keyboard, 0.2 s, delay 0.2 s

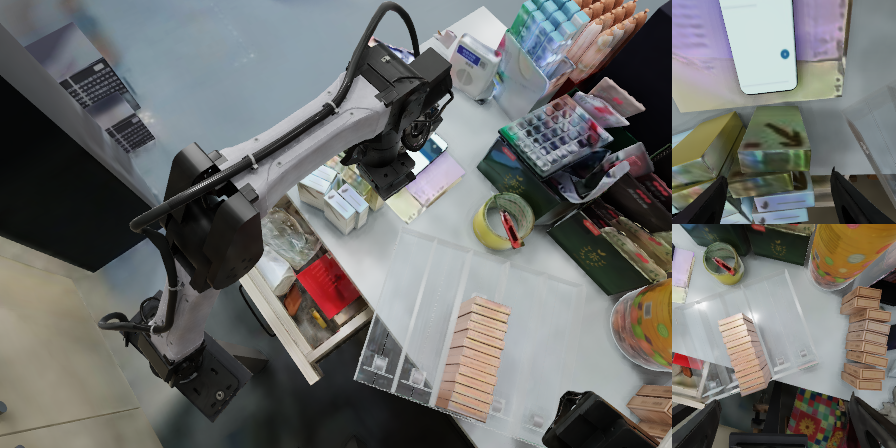R 266 452 -60, 29 88 38, 78 2 -63, 92. L 62 645 300, 3 100 1, 59 -1 -80, 73. Camera 1218, 0 95 32, 100 0 0

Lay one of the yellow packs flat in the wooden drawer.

L> d3 r2 w3 x1
